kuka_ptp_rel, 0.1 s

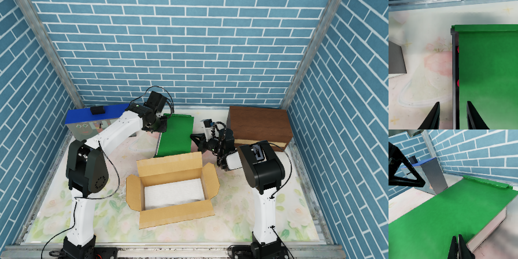R joints 16 121 57 53 -39 10, 471 -64 98, 56 81 -17, 75 -59 -30, 0. L joints -27 123 113 -50 -12 -20, 493 92 141, 52 -4 -85, -8 -100 1, 32. Camera -132 -48 875, 64 -2 -77, -1 -100 2

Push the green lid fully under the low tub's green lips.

R: PTP_REL {A1 0.17, A2 0.11, A3 0.14, A4 0.05, A5 0.16, A6 0.02}
L: GRIP(31.7)
